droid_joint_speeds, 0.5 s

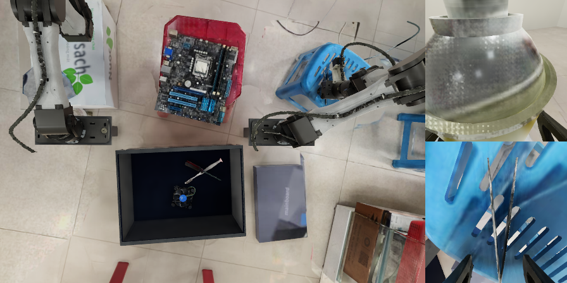R joints -59 138 50 -1 -4 -59, 159 -550 285, 7 2 -100, 1 -100 -2, 54. L joints 3 168 71 70 -70 -23, 417 487 339, 27 95 -16, 96 -28 -4, 92. Camera -6 1 1354, -3 -11 -99, 1 -99 11

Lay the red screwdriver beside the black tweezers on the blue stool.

[0.32, -0.72, -0.10, -0.85, 0.23, -0.07, 0.00, -0.29, -0.20, -0.16, -0.66, -0.24, -0.62, 0.00]
